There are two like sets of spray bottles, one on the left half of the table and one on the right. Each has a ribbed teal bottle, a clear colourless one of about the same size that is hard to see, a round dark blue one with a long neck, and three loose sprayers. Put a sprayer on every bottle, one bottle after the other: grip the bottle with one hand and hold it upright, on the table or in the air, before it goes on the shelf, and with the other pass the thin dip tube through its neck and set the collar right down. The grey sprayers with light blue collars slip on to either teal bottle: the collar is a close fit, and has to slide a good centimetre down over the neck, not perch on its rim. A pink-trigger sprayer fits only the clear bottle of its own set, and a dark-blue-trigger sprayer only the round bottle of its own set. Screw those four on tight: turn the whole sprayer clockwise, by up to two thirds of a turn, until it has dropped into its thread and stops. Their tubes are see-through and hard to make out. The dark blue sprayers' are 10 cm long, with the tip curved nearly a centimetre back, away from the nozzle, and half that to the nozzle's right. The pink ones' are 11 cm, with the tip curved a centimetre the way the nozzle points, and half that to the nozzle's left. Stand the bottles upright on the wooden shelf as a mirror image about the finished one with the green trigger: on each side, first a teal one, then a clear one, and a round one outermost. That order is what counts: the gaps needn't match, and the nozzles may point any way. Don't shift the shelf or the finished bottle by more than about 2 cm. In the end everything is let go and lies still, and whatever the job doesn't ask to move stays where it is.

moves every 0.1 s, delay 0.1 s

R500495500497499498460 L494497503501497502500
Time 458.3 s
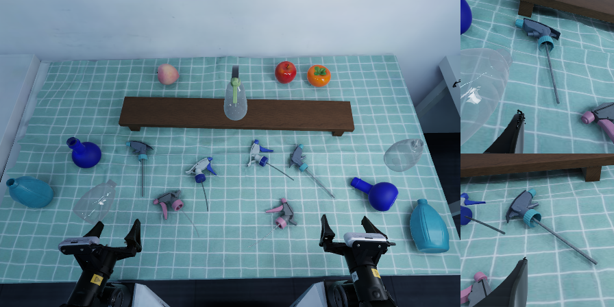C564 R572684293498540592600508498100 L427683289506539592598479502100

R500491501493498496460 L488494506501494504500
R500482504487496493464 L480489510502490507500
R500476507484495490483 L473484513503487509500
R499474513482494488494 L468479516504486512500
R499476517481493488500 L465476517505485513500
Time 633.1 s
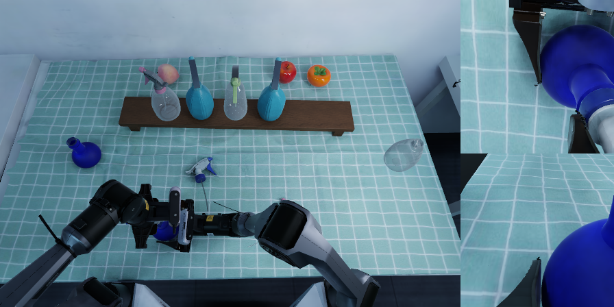C564 R448707292403525504503494600084 L450682291502600509504509400033

L501502499
L501502500499492500490
L501503500499486499490
L501503500499481498490
L501503500499479498490
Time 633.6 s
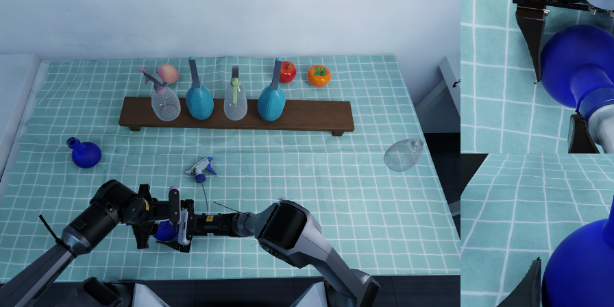C564 R448707292403525504502494600084 L450683291502600509511508401033

L501503500499485498490
L501503500499491499490
L501503500499505500490
L501503500500515501490
L501503500500523502490
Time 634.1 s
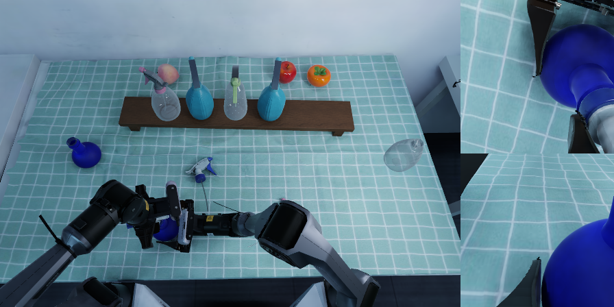C564 R448707292403525504502494600084 L450683291501600508521508403033

L501503500500527502490
L501503500500530503490
L501503500500531503490
L500500500500500500490
L500500500500500500490
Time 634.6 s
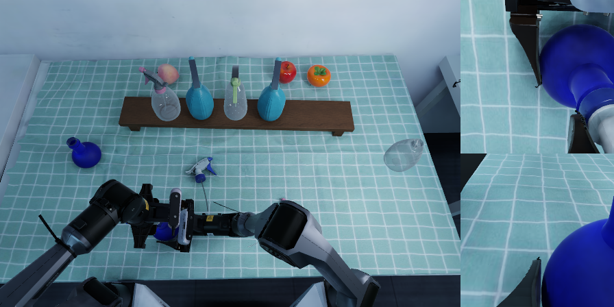C564 R448707292403525504503494600084 L450682291502600509498509400033

hold
hold
hold
L500499500500500500539
L500497500500500500539
L500495499500501500533
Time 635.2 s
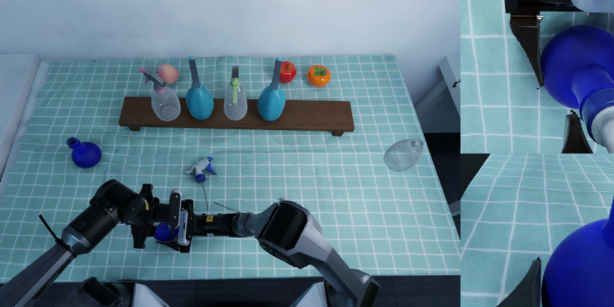C564 R448705291403523502501492600084 L450683291502600509497509400048

R502508508497503497490 L502493499500500499513
R504512512497505496490 L503485498503500497500
R504511511497504496490 L504477497506500494500
R504511510497504496490 L504464496512500490500
R503510508497503496490 L505456494516500488500
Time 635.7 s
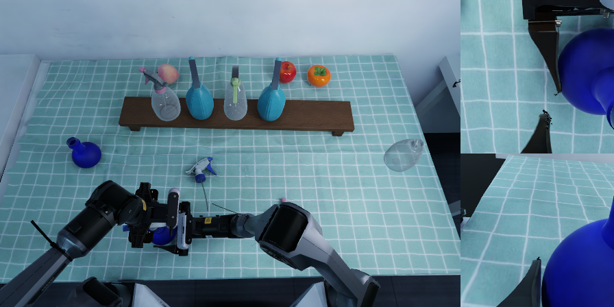C564 R447704289402521500498491600084 L449679292503599514497514401071

R503506504495501496490 L505451494517500486500
R503502500493500495490 L504449495517500486500
R502499498494499496490 L504462495512500489500
R504493498492498495490 L501464502510497489529
R507488499490497493490 L498462509509494489529
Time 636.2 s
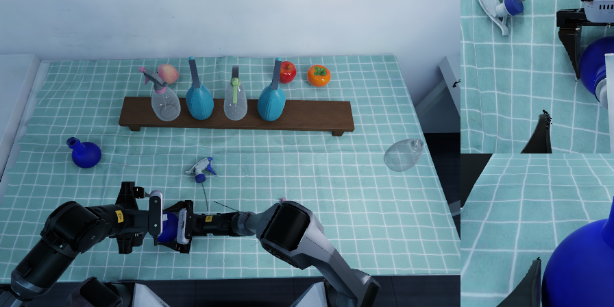C564 R449706291404528501501499600084 L450663292517592536500536407077

R508488500490498493490 L498463511508494489516
R513487506492500491490 L494465516507493489500
R517487512494501490490 L491468520505492489500
R521486517495503489490 L488468525505491489500
R525486522497505489490 L485474528503491490500
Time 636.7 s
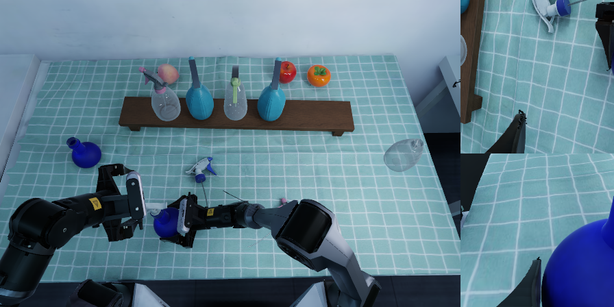C564 R453702294408539497502512599084 L445651300521585548516546412098

R527486526500506490490 L482481529502490491500
R529486529502507490490 L480486530501490491500
R531486530504507491490 L477491529500491491500
R531487530506507492490 L475495528500492491500
R531488530507507493490 L474498528500492491500
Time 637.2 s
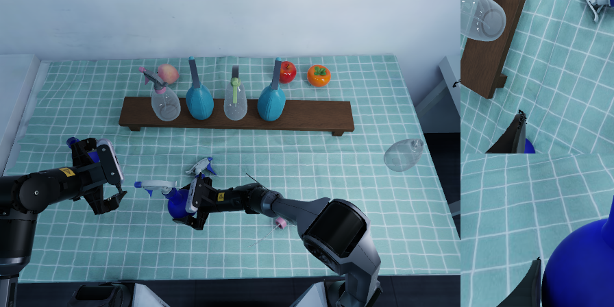C564 R464696306414550506513510599084 L434647312520583552533544417098

R522492520505505495490 L484497519500495493500
R524493519505505495490 L483498517501495492500
R526492521506505495490 L479502518500495492500
R531490526508506494490 L473505521500493490500
R524493519506505495490 L483502516500496492500
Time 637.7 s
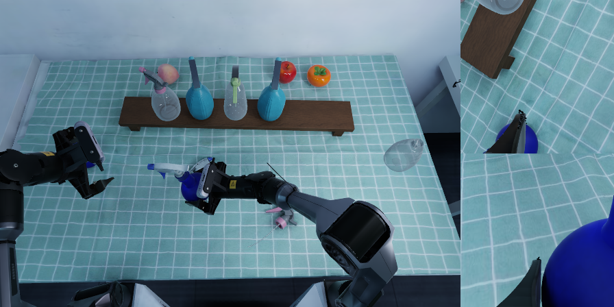C564 R473691317418554518522501598084 L422651320521584551545538419098

R525493518506505495490 L482503514501495492500
R528493520507505495490 L478505515501495491500
R533490525509506494490 L471509517501493490500
R525493518507504496490 L481505513501495492500
R526493517507504495490 L481506512502495491500
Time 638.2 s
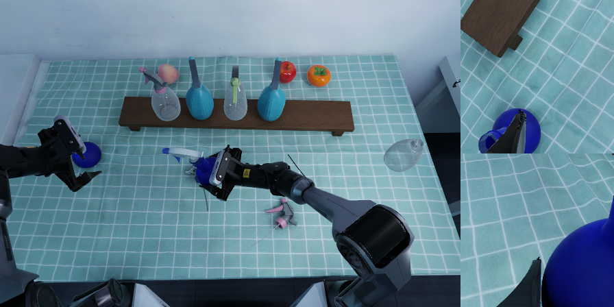C564 R483687327423556530529490595084 L410657325524584549555530422098

R529493518508504495490 L477508512502494490500
R535491523509505494490 L471512514502493489500
R526493516507504495490 L480506511502495492500
R527493516507504495490 L480507511503495492500
R530492517508504494490 L477509511503494491500
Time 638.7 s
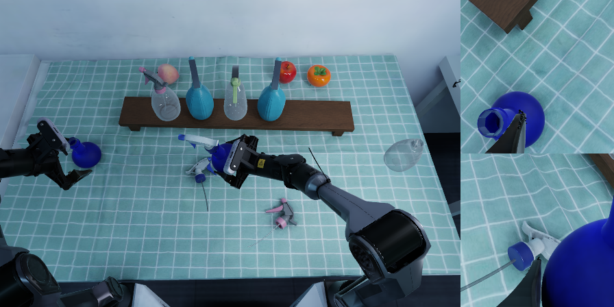C564 R494683336427556540535480592084 L400665328529582549564521427098

R537491521510505493490 L471515512503492489500
R528494515508504494490 L479508510503494492500
R528494514507503494490 L479509510503494492500
R532494515507504494490 L477511511503494491500
R538492518509505493490 L472517512503493489500
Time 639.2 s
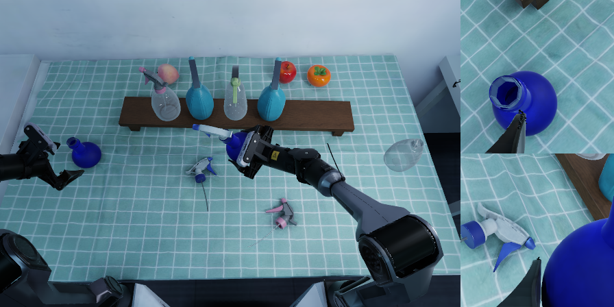C564 R505680343433556550539469587084 L389674329533580551573513433098

R528494513507503495490 L481510510504495492500
R529495512507503495490 L483510513504495492500
R533495513507504495490 L482511516504495492500
R539493515508504494490 L478517519504494491500
R527494510505503495490 L484509515504496494500
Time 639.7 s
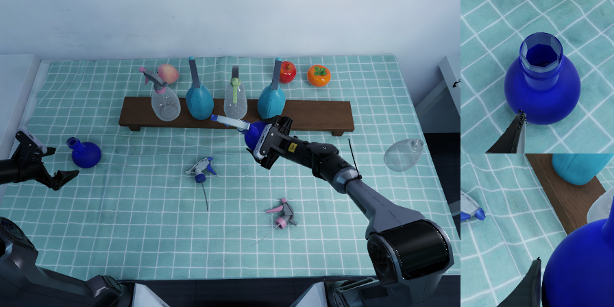C564 R518677351440554559542458580084 L380684332538576552578504438098

R527494509505503496490 L488505515504497495500
R530493510505503496490 L491501516504498496500
R538491514507504496490 L491503518504498496500
R527492510505502497490 L494499514504498497500
R526492510505501498490 L497494510504498498500
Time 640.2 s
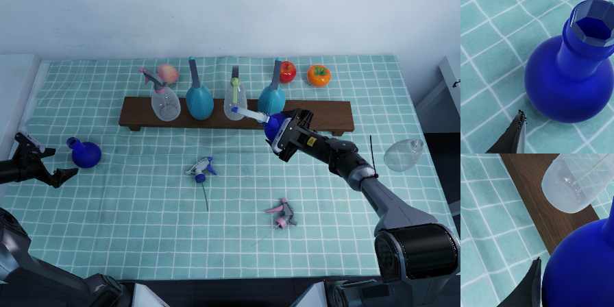C564 R532676357448553567545451575084 L376691336540575553580499441098

R528491512505502499490 L499490508504499499500
R536492514506503498490 L499489507504499499500
R525495510505502498490 L499489507504499499500
R525498511503503501490 L500489507504499499500
R528499513503503503490 L500491505503499499500
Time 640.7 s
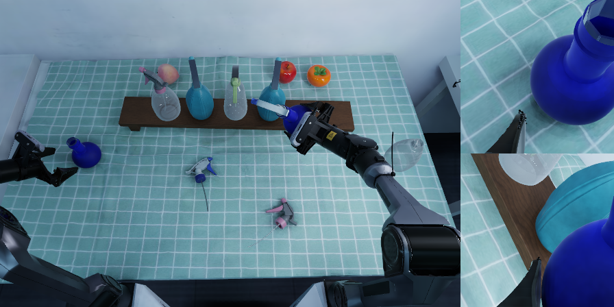C564 R545673362453550572547445569084 L375691337540574554581499441098

R536498516503505504490 L501494503
R539499518503506507490 L501496501
R538500519502506509490 L501497500
R535501518501505511490 L501498500
R534503519501506514490 L501498499
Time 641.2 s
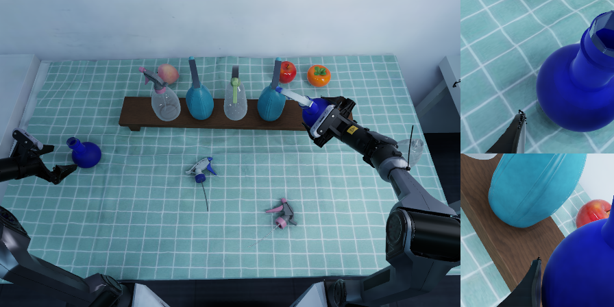C564 R560674369456545578557447563084 L375690338540572556582500442098

R534505519500507518490 L501498499
R524503515500505515490
R521504514500505517490
R519504515500505519490
R514503511500503516490
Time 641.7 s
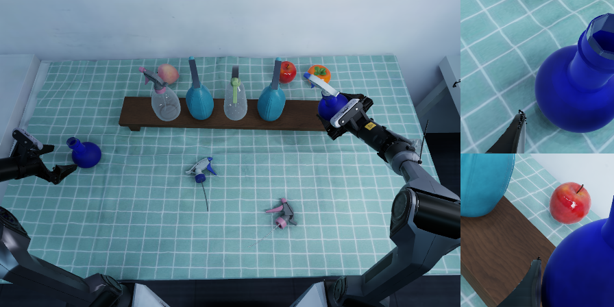C564 R573677376456538581572460557084 L375690338540572556581500442098

R513504511499503516490
R512504511499503517490
R510504510499503516490
R509504509499503515490
R507503508500502513490
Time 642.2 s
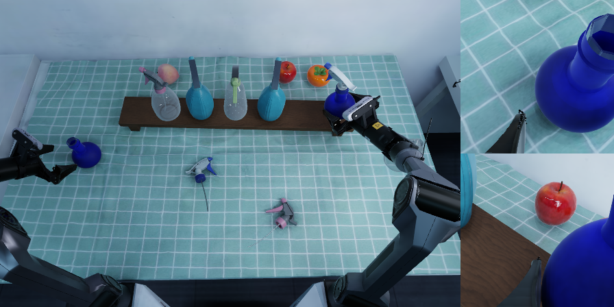C564 R579681380454531583582478553084 L375690338540572556581500442098

R505501507500501512490
R505501506500501511490
R503500504500501509490
R503500504500501508490
R503501504500501509490
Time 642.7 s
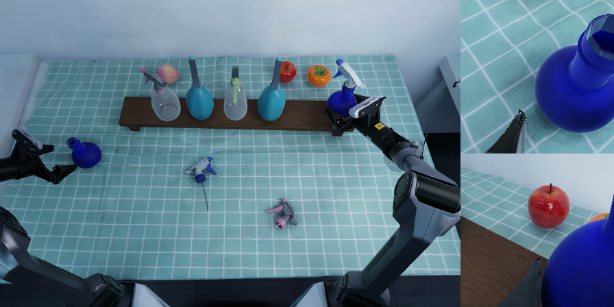C564 R581683383453526584586491550084 L375690338540572556581500442098

R503501504500501509490
R502499503501500506490
R500497501501500504490
R499496501
R499496500
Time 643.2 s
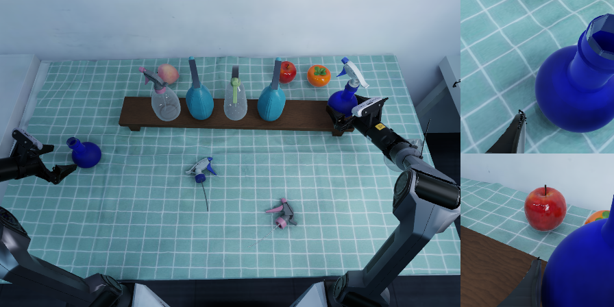C564 R583685384453524585587498549084 L375690338540572556581500442098

R499496500
R499497500
hold
hold
hold
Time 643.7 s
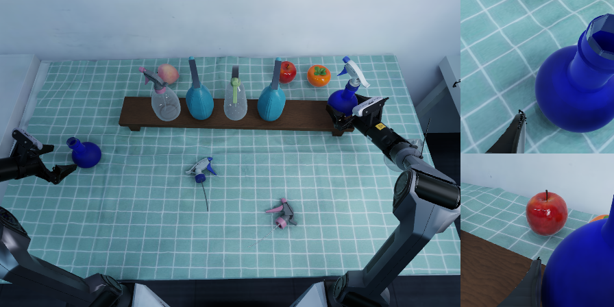C564 R582683384452523585587499549084 L375690338540572556581500442098

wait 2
R500506500 L503506504
R501511501499500501490 L505512508
R501518501 L510524515501500499500
R501522501498500501490 L513533519
R501517501 L512531516
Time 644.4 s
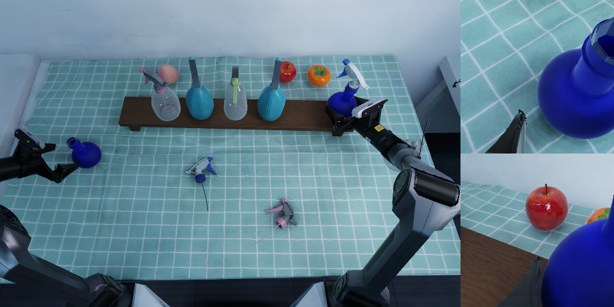C564 R582687384452523585587502549084 L376692340540572557581501442098

R501513501 L511528515
R501509501 L509525513
R500507500 L510525513
R500506500 L508522510
R500505500 L508519508
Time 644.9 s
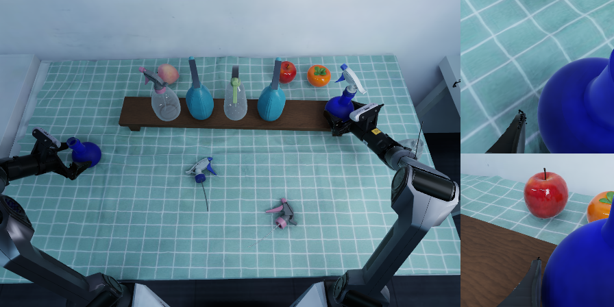C564 R583693385452524585587503549084 L380700346540571558581501442098

R499504500 L507517507
R499504500 L507516507
R500505499 L507516506
R500505499 L506515505
R500505499 L506515505
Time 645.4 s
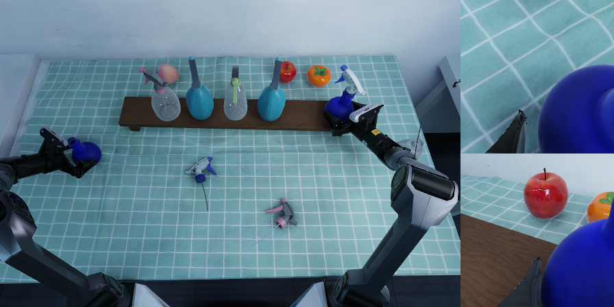C564 R583693385452522585587502549084 L381704348540571558581501442098

R500505499 L506515505
R499505499 L506514504
R500505499 L504511503
R500504500 L503510501
R500504500 L503509501498500500460
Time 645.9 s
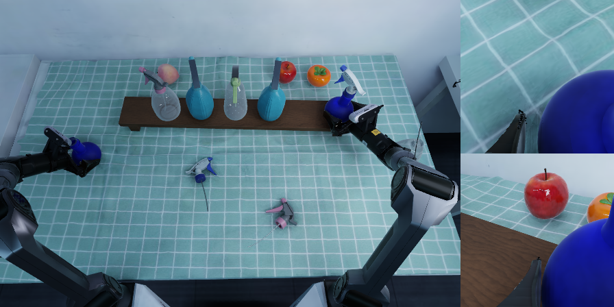C564 R583693385452522585587501549084 L382706350540571558581501442098

R500504500 L503509501498500500460
R500503500 L503508501499500500460
R500503500 L502508501499500500460
R500503500 L502507500499500500460
R500503500 L501507499
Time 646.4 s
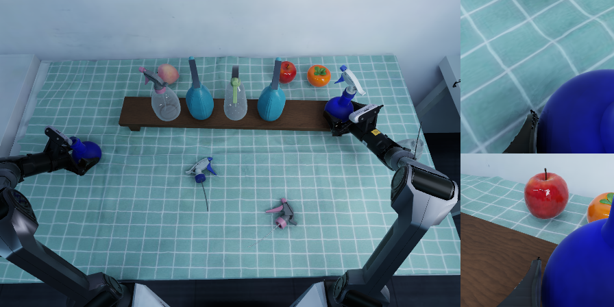C564 R583693385452522585587501549084 L383706350540571558581501442085

R500503500 L501507499
R500503500 L501506499
R500502500 L501506498
R500502500 L501506498
R500502500 L501506498
R500502500 L501506498
L501506498
L501506498
L501506498
L501506498
L501506498
L501506498
R500501500499501501518 L501503499
R500501500499501501518 L501501499
R500501499500501500515 L500499500
R498494499 L500497500
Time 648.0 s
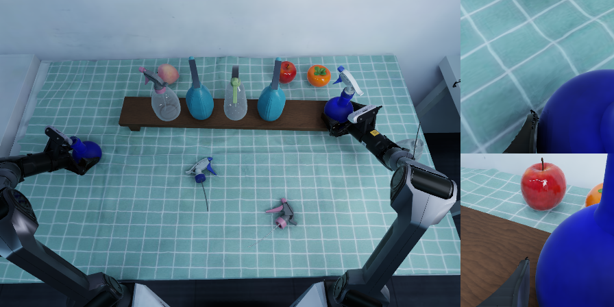C564 R583696385453526585588502548098 L383706350540571558582501442085

R501486494503499501500 L500495500
R504484488503499501500 L499492500
R510477478503499501500 L497490504499499501490
R515472470503499500500 L494489508499498501490
R512474476503498500500 L494489507
